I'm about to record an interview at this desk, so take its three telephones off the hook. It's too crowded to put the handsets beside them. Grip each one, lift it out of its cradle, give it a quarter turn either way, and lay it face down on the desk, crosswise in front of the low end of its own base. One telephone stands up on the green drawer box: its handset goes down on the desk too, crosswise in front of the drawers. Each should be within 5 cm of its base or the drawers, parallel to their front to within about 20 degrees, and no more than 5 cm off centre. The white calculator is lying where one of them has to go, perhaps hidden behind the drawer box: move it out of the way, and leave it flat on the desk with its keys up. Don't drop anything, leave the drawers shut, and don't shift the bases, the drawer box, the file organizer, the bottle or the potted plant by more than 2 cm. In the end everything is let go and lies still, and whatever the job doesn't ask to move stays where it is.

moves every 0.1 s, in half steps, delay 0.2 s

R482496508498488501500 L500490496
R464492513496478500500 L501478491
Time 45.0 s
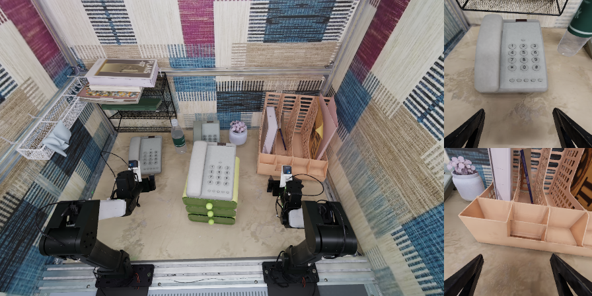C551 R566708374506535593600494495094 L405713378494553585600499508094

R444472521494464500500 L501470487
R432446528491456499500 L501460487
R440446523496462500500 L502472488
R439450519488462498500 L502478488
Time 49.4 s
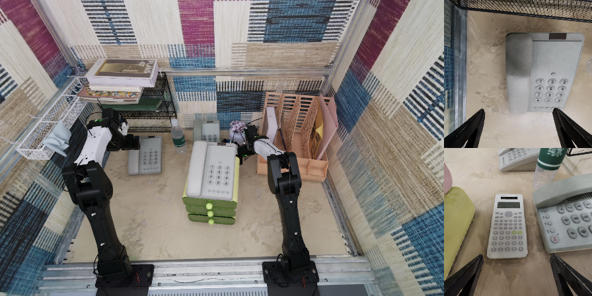C551 R499715403417556505505497600094 L387695406495593536599501511094

R489500479490494506500
R488500481490494506500
R489502485492494506500
R491502489493496505500
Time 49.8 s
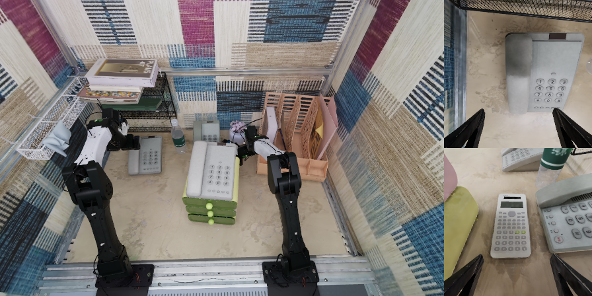C551 R498715402417556503503498600094 L387695406495593536599501511094

R495500493
R498498496
hold
hold
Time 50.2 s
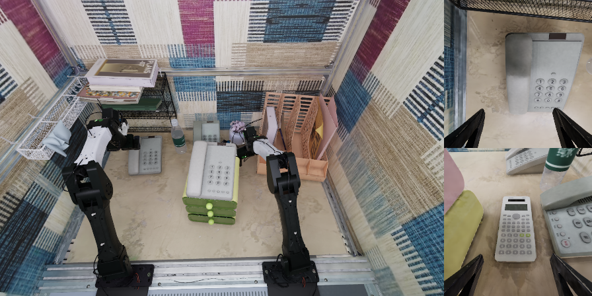C551 R497715400416554500501502600094 L387695406495593536599501511094

hold
R484512498 L498526512500500500491
R468522496 L498548520500500500491
R470524495 L498548520500500500495
R473530498 L497560523499500498490
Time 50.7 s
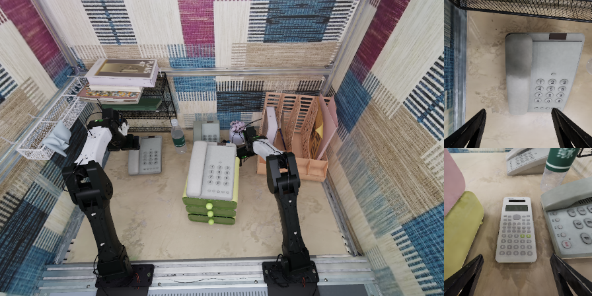C551 R496715400415553499500502600094 L387696406495593537599501511088

R483534505 L497560523497500499490
R490540506 L497558523499502498494
R491540504498504496500 L498554522
R495530504 L498540516
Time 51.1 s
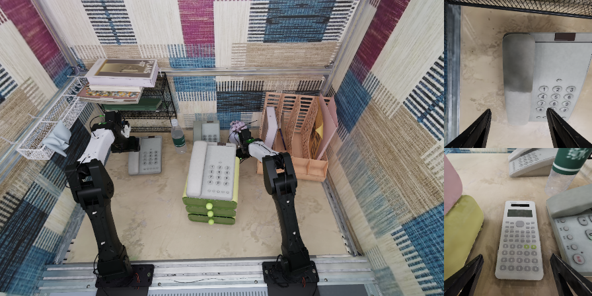C551 R491718399415552498499501600094 L386702409496593537599500511076

R495526504500504496500 L499534513
R496526506500504496500 L498532512
R496528506498504494500 L499536509
R495532504498504494500 L499542509
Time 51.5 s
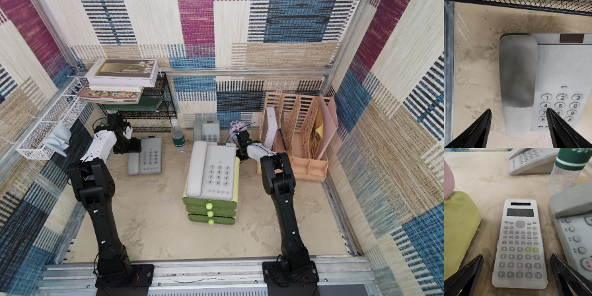C551 R489720399415552498499501600094 L386706411496593538599500510076

R496530506498504494500 L499542509
R495524509502506495500 L499542509
R498518510502506495500 L500534506
R499516509502506495500 L500528504
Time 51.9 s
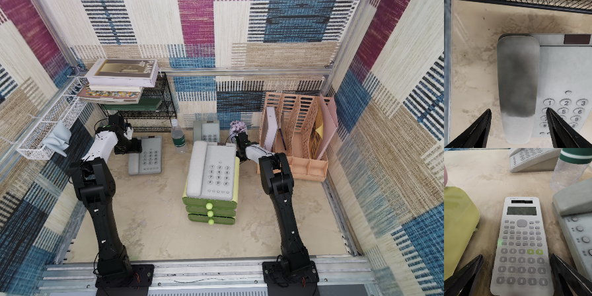C551 R488723398415552497498503600094 L386709412496593538599500510076

R504516509502506495500 L499524503
R506516508500506494500 L498522501
R507516506500504494500 L500524500
R507518506500504494500 L500524500
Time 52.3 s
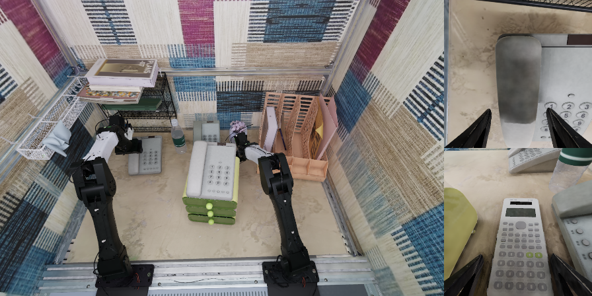C551 R487723399414551498498502600094 L386710413496592538599500510076

R506516504500504494500 L502520499
R506512504 L502514499
R503506503
R503504501
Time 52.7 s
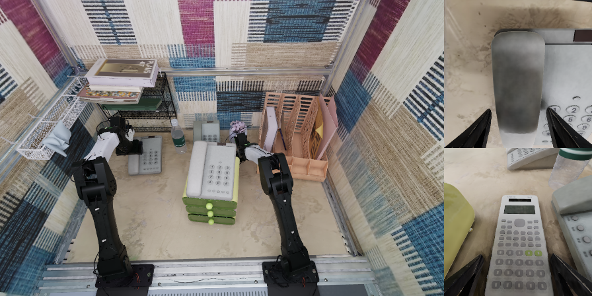C551 R488724399415553499500502600094 L386713413496593537599500510076

hold
hold
hold
hold
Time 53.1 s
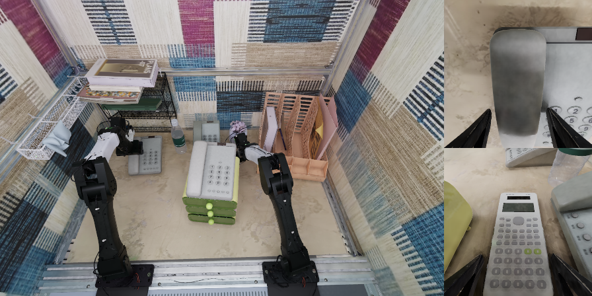C551 R488725399416554499500502600094 L386713413496593536600500510076

R500500500500500500460 L500498500501500502460
R500500500501500502460 L500498500501500502460
R500500500500500500460 L497498499500498500460
R499500498498500501460 L497498499500498500460
R499500498498500501460 L497498499500498500460
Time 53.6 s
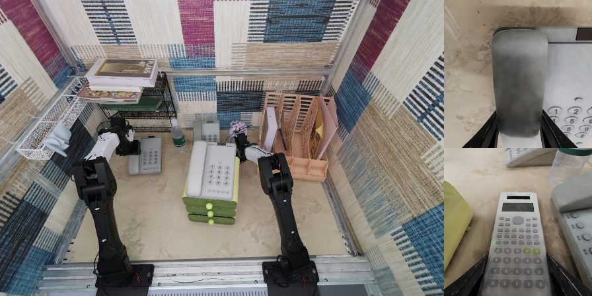C551 R488725399416554499500502600078 L386713413496593536600500510052

L500498500500500500460
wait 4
R501490497 L500484500
R501478497 L500472500
R502466499 L499458498
R504452498 L498446501
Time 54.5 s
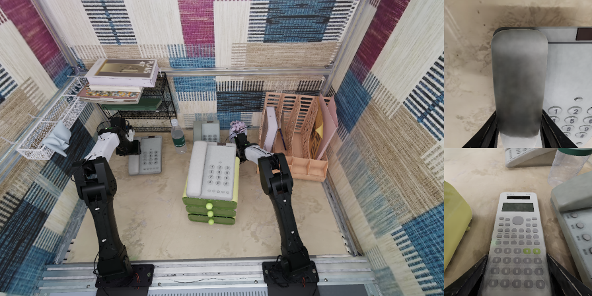C551 R488725399416554499501502600078 L386713413496593536600500510052

R517424499502504499490 L499440503
R528398499503506497490 L501440502
R526398500506506498490 L502454499
R535382505510508498490 L504460483501510502490
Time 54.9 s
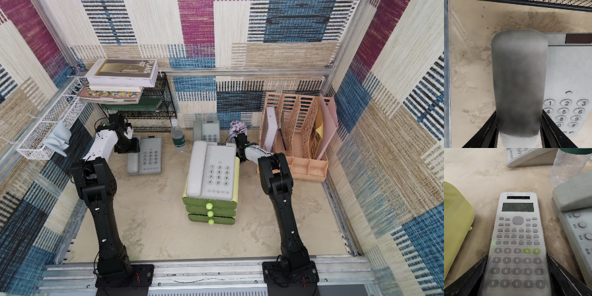C551 R489724398416555498501505600078 L386708413497593535600500510052

R544374506513508499490 L509464468501518502490
R546374502512510497490 L511460459503524503490
R554370499513510499490 L516450450507530501490
R559372495514510497490 L513436453513534501490
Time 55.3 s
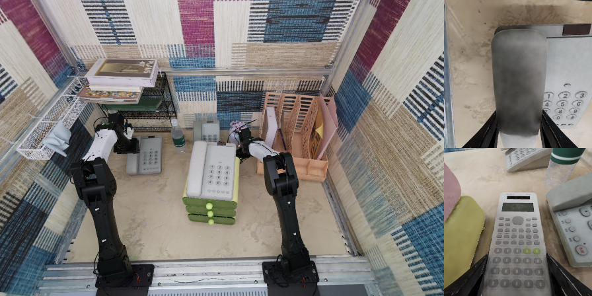C551 R494715398418557500505507600078 L387709409498595531600500506052

R558380493512510497490 L510432461518536501490
R563386489512510497490 L511440463518538501490
R566390486513510499490 L513452462516540502490
R567396483513508499490 L514460462513538501490
